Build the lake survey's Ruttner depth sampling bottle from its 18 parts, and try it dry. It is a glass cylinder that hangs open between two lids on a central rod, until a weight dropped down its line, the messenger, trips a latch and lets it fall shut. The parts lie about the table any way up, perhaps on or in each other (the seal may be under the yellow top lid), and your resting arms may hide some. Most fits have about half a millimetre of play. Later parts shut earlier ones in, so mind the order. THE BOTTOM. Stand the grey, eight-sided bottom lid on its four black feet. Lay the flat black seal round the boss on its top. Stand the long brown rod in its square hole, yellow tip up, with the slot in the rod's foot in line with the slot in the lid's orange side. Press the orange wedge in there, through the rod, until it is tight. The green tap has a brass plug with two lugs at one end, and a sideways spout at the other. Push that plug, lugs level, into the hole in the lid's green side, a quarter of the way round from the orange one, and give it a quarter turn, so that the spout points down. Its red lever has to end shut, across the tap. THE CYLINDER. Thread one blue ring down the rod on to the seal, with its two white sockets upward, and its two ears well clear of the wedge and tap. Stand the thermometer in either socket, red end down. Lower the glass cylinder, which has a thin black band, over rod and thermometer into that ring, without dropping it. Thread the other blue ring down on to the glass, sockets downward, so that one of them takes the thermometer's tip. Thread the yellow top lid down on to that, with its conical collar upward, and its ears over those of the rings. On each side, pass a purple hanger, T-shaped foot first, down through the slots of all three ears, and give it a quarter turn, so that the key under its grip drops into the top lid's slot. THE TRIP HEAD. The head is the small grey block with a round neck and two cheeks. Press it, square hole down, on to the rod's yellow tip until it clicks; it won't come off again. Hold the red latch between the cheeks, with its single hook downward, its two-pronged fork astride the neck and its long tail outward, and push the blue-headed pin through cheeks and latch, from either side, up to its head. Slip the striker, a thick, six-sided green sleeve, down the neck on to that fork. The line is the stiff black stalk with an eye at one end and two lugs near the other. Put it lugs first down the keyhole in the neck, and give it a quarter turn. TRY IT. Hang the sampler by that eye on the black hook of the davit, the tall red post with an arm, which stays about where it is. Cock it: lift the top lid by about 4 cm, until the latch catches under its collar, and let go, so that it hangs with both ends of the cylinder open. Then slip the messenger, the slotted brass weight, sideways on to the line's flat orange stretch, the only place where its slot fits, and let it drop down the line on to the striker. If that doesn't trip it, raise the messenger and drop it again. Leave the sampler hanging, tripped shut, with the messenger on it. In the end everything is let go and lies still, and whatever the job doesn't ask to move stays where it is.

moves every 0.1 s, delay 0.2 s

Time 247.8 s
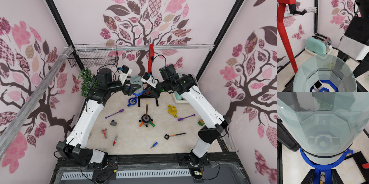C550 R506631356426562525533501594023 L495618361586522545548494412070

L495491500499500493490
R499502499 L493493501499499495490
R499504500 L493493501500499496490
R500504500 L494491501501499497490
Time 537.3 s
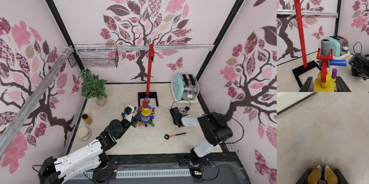C550 R589721360549571551572500431034 L498651337560500580580502440034

R500500500500500500513
R500500500500500500512
hold
R500501498
R500501498
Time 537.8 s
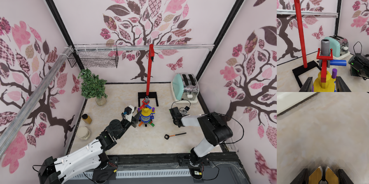C550 R588720360549570552572501431045 L498651337560500580580502440034

R500501498
R500501498
R500496491497501499500
R500492484495502499500
R496485482495502499500
R492479484497501500500
R487478486491492502500
R485480486485484504500
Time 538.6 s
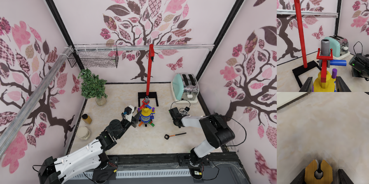C550 R587717356549572549573497431045 L498651337560500580580502440034

R491469494484473510511
R497459501485465516511
R512459511494463521506
R517466519501461524500
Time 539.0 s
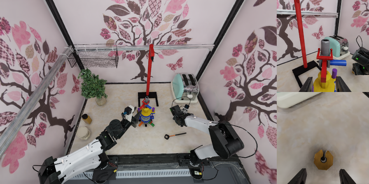C550 R587707355536580549583496444055 L498651337560500580580502440034

R528487515509461520500
R534496514516462517500
R529493505527463507500
R521487499534463499500
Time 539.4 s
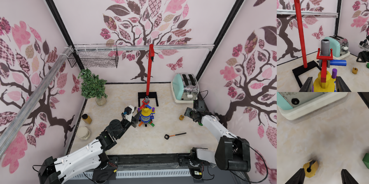C550 R602701357512584553591513460056 L498651337560500580580502440034

R513479495540463488500
R515468497545465479500
R520477498541471477500
R522492497534475478500
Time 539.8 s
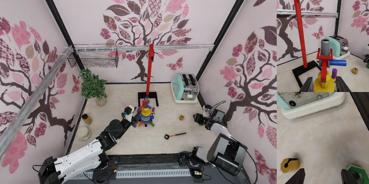C550 R615704352496570571596522484056 L498651337560500580580502440034

R517503495526480483500
R513506492522483486500
R507502492519487490500
R504501492516491493500
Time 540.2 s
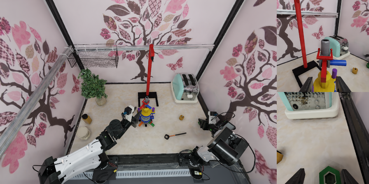C550 R625708348493552585599510501056 L498651337560500580580502440034

R498497496512492495500
R494492500510493497500
R493489503508493498500
R493490502507494499500
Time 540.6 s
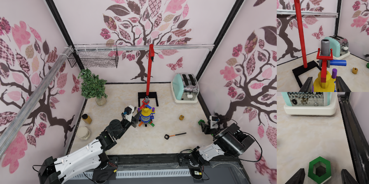C550 R629712345493545589600504506056 L498651337560500580580502440034

R493492501506495500500
R493492501506496501500
R494493501505496502500
R494496501504497502500
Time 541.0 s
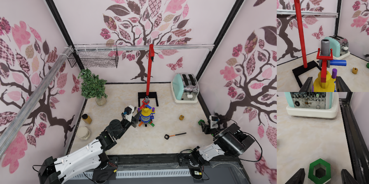C550 R629711345492543590600501509056 L498651337560500580580502440034

R496498500502498501500
R498500500
hold
hold
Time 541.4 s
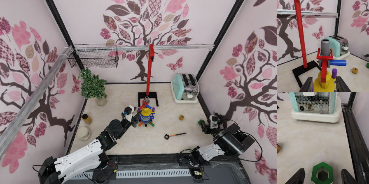C550 R627709346489539592599502512056 L498651337560500580580502440034

hold
R505503504501503498500
R510504508503504494500
R508512509502504495500
R507516511501504496500
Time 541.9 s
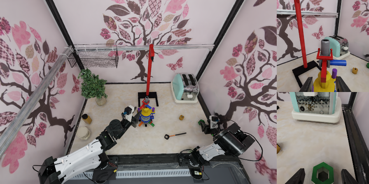C550 R627710346489538592599501511056 L498651337560500580580502440034

R503518511500503497500
R502518510499502498500
R503514508499502498500
R502511506499502499500
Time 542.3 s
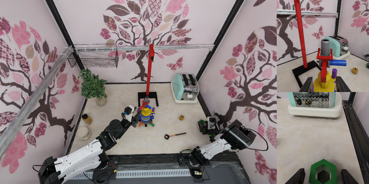C550 R626717347490538592599503510056 L498651337560500580580502440034

R503506505
R503502504
R503500503
R503500503
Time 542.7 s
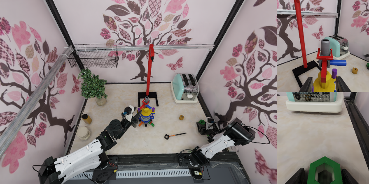C550 R626721348489539592599503510056 L498651337560500580580502440034

R502501503
R502502503
R502501502
R502501501
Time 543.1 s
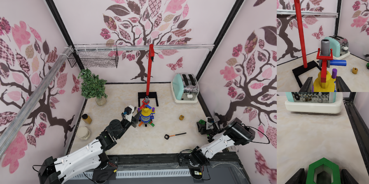C550 R626720349490538592600502510056 L498651337560500580580502440034

hold
hold
hold
R500500500500499500460
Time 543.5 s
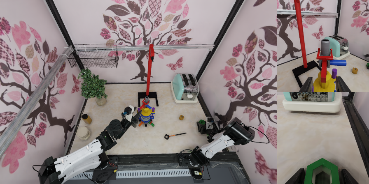C550 R627721349492539592600502508056 L498651337560500580580502440034

R500500500500499500460
R500500500500499500461
R500500500500499500461
R500500500500499500461
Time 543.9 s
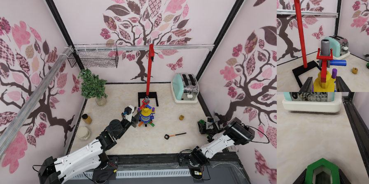C550 R627721349492539591600502508040 L498651337560500580580502440034

hold
hold
hold
hold
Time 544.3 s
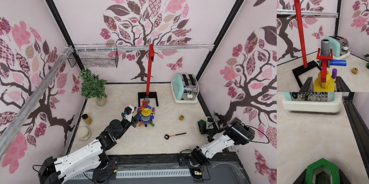C550 R627721349491540591600502509040 L498651337560500580580502440034

hold
R497498498498501504490 L501496495500514499500
R495496496495501507490 L502491491500527499500
R492494500489503509490 L495487499502530499500
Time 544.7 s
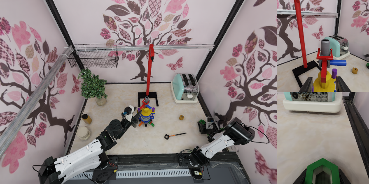C550 R627721349491540591600502509040 L498651337561501579579502439034

R491494506485505509490 L495484502503531499500
R481482522484503505490 L494487509503532500500
R471473531483501501490 L493491515503533501500
R460465532485500499490 L486499521503532502500
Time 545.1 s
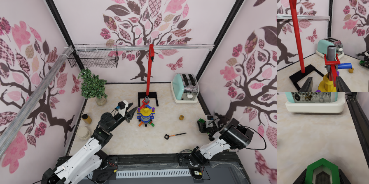C550 R623717352487547587599508510040 L490646343574498567567503426034

R456463528486502497490 L479504521504531502500
R452467516486504498490 L476509516503526502500
R451467508487505497490 L476508510504522501500
R453461500491506496490 L481506504503517501500
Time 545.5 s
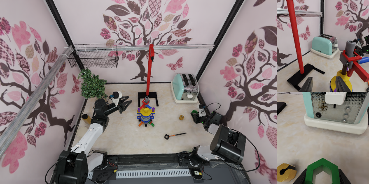C550 R607703362482555582598503520040 L482651356585502553553501415034

R455455497495507494490 L483507503502512501500
R457448498500508494490 L490504499501508501500
R459442502503509494490 L497501496502506500500
R460439508506509495490 L501500495501504500500
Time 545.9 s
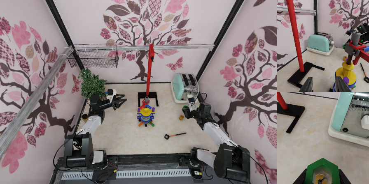C550 R586690363480561577597499526040 L474654361591502542542502409034

R459438512508510497490 L500501497
R458440510509510499490 L500502499
R457443509508510500490 L500502499
R457444505506510502490 L499502500
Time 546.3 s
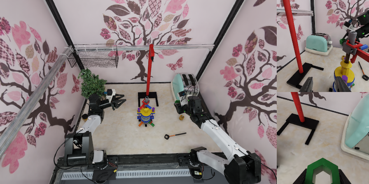C550 R566671364480558579595492529040 L474654360592502539539504408034

R456442503506510504490 L499502500
R455440499506509506490 L499502501
R454440496506509507490
R453442493507508509490
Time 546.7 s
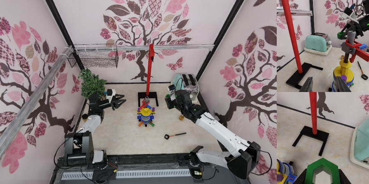C550 R546655364479555581595491531040 L474654360593502538538504407034

R452445492509507509490
R455455490509506509490
R457463491510505509490
R467476492509505508490
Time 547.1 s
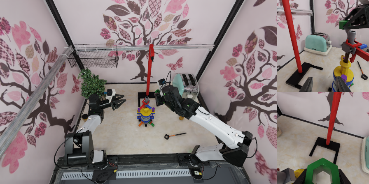C550 R526639360473549583594496533040 L474654360593502538538503407034

R474485494508505507490
R481486497507505508490
R483484499508505509490
R488485502507505509490
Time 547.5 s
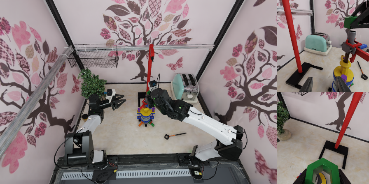C550 R513637355470546583593495536040 L474654360593502538538503407034

R492487503507505509490
R497492505506505508490
R499498504505505506490
R500496504504505506490
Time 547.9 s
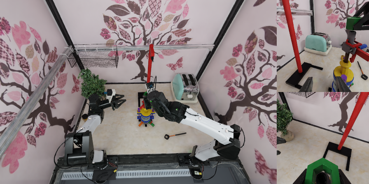C550 R510637354469544584593497536040 L474654360593502538538503407034

R501489503505505507490
R501486504505505507490
R501486504505505507490
R501486503505505507490
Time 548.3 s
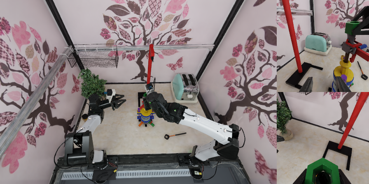C550 R509640354470545584593496536040 L474654360593502538538503407034

R501486503505505507490
R501488503505504506490
R501491502503503504490
R502493501502501503490
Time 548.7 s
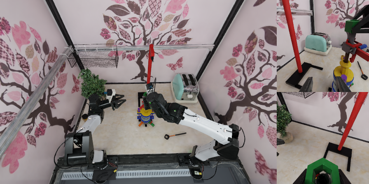C550 R509638354470542586594498534040 L474654360593502538538503407034

R501495500
R501496499
R501498499
hold
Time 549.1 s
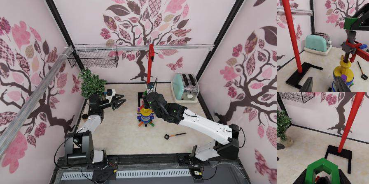C550 R509637355471539587595500532040 L474654360593502538538503407034

hold
R500502500
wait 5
R500504498500500499490
R500507497500501499490
R500507497501502500490
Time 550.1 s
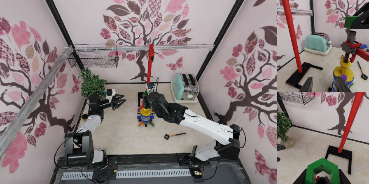C550 R509636355470539587595501532040 L474654360593502538538503407034

R499503497
R500498499502502502490
R501494500502502502490
R501493500502502502490
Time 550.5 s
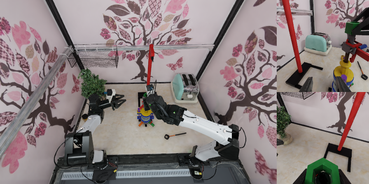C550 R509640354471540587595498532040 L474654360593502538538503407034

R501494500502502502490
R501494500502502502490
R500495500501502502490
R500496501
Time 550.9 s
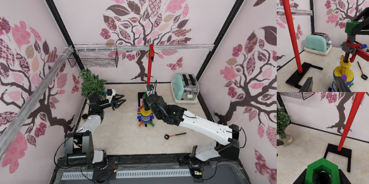C550 R509639354471539587595499532040 L474654360593502538538503407034

R500498501
R500498501
R499498500
R499498500
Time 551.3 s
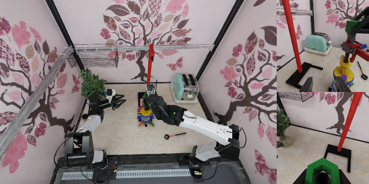C550 R510639354472538588595500530040 L474654360593502538538503407034

R499498500
hold
hold
hold
R499502500
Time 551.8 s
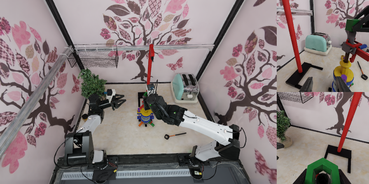C550 R510638354472538588595501530040 L474654360593502538538503407034

R499502500
R500503500
R500503500
R500504500
R500503500
R500503500
R500503500
R500503500
R499502500
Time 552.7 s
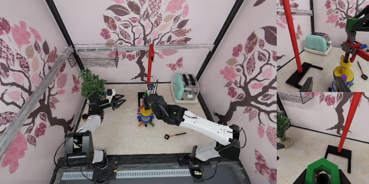C550 R510637354472538588595501530040 L474654360593502538538503407034

R499504501
R499506501501499500490
R499508501
R499510501
R499508501
R499506501
R499504500
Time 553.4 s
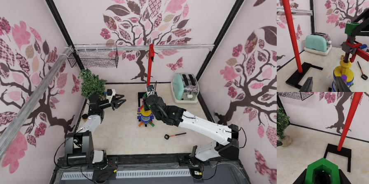C550 R509641354473539588595499530040 L474654360593502538538503407034

R500503500
R500503500
R500503500
R501502500
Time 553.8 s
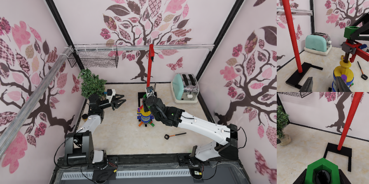C550 R509643354473539588595499530040 L474654360593502538538503407034

R501502499
R502501499
R502499499
R502496499
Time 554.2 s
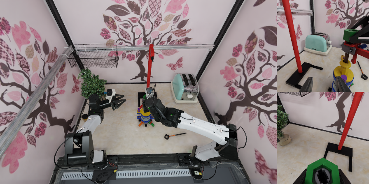C550 R509646354473539588595499530039 L474654360593502538538503407034

R502496499
R502496499
R501497499
R500497499
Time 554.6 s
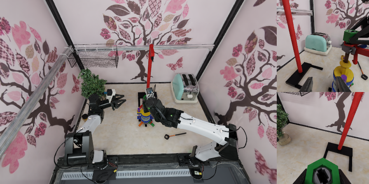C550 R509646354472538588595500530039 L474654360593502538538503407034

hold
hold
R500502500
R500502500
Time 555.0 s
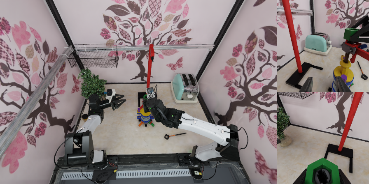C550 R509644354471537589595501530039 L474654360593502538538503407034

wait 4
R500501500499500499526
R500501500499500499526
R500501500499500499523
hold
hold
